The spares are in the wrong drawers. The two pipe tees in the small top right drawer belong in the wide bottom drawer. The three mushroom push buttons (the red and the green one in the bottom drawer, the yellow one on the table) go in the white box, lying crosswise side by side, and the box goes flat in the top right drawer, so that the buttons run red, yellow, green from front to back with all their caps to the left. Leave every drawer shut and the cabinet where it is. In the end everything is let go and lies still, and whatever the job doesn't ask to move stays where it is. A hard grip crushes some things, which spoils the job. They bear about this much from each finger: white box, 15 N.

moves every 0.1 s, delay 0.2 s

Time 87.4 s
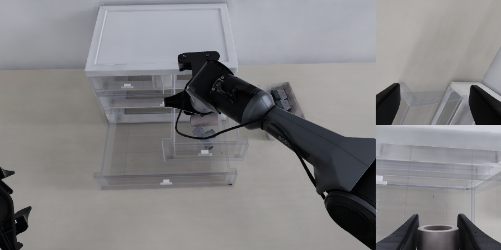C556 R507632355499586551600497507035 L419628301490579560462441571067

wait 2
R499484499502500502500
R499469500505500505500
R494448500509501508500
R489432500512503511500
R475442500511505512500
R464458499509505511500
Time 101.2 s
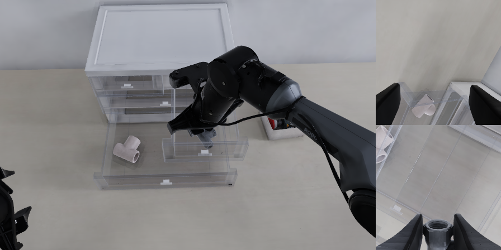C556 R504629337479596520587509549028 L419628301490579560462441571067

R462456500513495508500
R459470500510495506500
R470483501507497504500
R469495502505497502500
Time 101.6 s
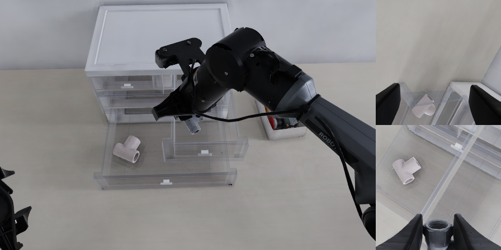C556 R494613337468589532583511554028 L419628301490579560462441571067

R465501502505497501500
R459502504506497501500
R469501503505498501500
R472508502505499500500
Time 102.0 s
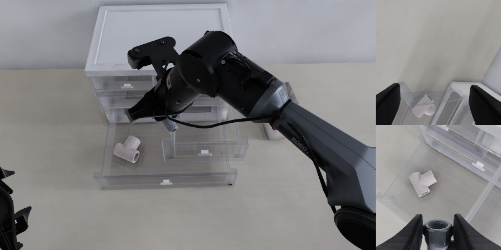C556 R485612336464587534581510558028 L419628301490579560462441571067

R472515502504500499500
R469520505504500499500
R476515505504500500500
R479519504503500499500
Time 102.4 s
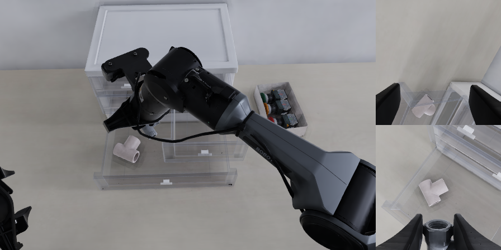C556 R473618336465586537579507560028 L419628301490579560462441571067

R481522504503501498500
R480528505503501497500
R485522505503501498500
R488524506503501498500
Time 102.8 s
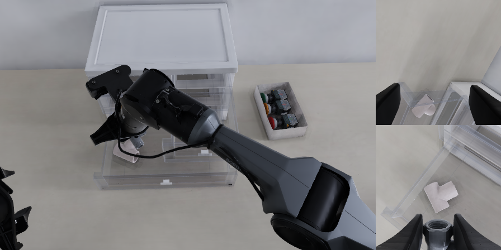C556 R466628335468587537579503561028 L419628301490579560462441571067

R488526506504502497500
R487530506504502497500
R490523505503502497500
R495525505502502497500
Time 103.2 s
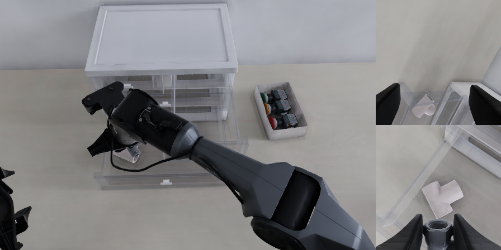C556 R462639336473588539580498560028 L419628301490579560462441571067

R499527506502502496500
R502529506503502495500
R510531506501503494500
R516529504499503493500
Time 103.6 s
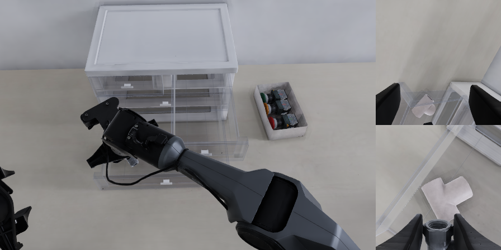C556 R460649336477589539581495559028 L419628301490579560462441571067

R517523503498502494500
R512513504499501496500
R511509506499502497500
R511507507499502497500
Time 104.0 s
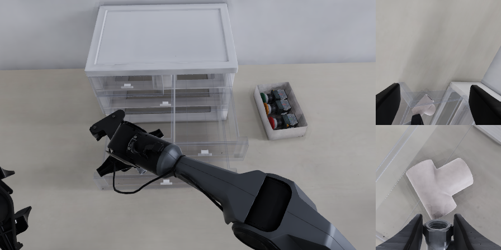C556 R465660335485591538581489558028 L419628301490579560462441571067

R512508506499502497500
R513509505499502496500
R512508505499502496500
R511507505499501497500
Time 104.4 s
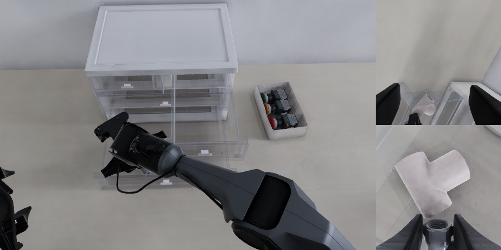C556 R467663336488592537581488557028 L419628301490579560462441571067

R512507505499501497500
R512507505499502496500
R510504505500502497500
R507501504
